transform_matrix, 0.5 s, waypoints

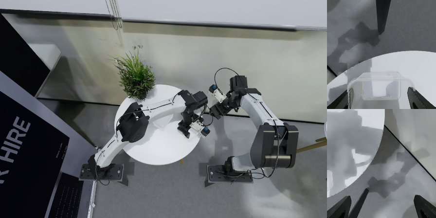R 308 -267 101, 29 27 -92, 66 -75 -1, 92. L 197 -140 48, -31 -26 -92, -70 72 3, 77. Camera -132 -14 886, 48 3 -87, 2 -100 -2
right matrix: 0.692 0.663 0.286 0.308 0.608 -0.748 0.265 -0.267 0.389 -0.010 -0.921 0.101; gripper: 0.092
left matrix: -0.648 -0.697 -0.306 0.197 -0.649 0.716 -0.256 -0.140 0.398 0.033 -0.917 0.048; gripper: 0.077

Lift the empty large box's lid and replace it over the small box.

right matrix: 0.680 0.659 0.321 0.309 0.604 -0.752 0.265 -0.255 0.416 0.014 -0.909 0.121
left matrix: -0.567 -0.787 -0.244 0.206 -0.716 0.617 -0.326 -0.098 0.407 -0.011 -0.913 0.125; gripper: 0.071
